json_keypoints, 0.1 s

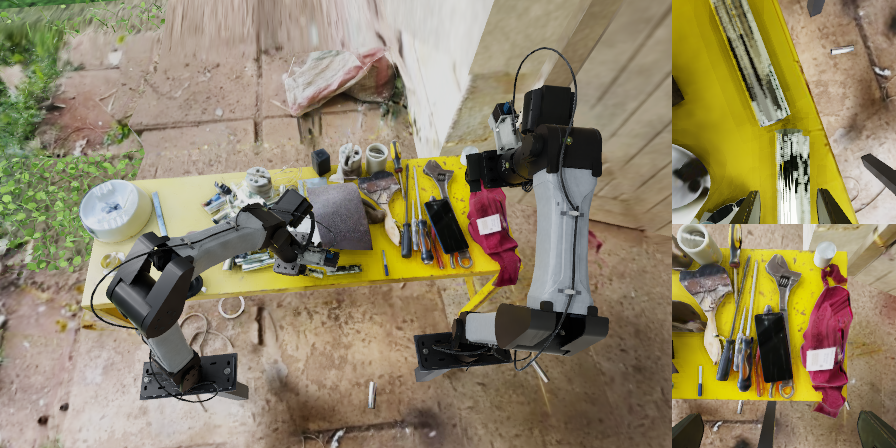R 275 -354 299, 44 0 -90, 2 -100 1, 92. L 220 30 41, -9 -33 -94, -94 34 -3, 35. Camera -133 -22 948, 45 -3 -89, -9 -100 -2
{"right": {"points": [221.6, -354.1, 407.1, 273.5, -298.2, 298.7, 275.6, -410.4, 300.0]}, "left": {"points": [230.7, 69.9, 153.2, 193.9, 39.1, 39.9, 245.3, 20.4, 41.5]}}

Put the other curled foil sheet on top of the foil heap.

{"right": {"points": [221.6, -354.1, 407.2, 273.5, -298.2, 298.9, 275.6, -410.3, 300.1]}, "left": {"points": [232.5, 72.9, 130.1, 191.6, 44.9, 17.3, 244.1, 26.4, 16.6]}}
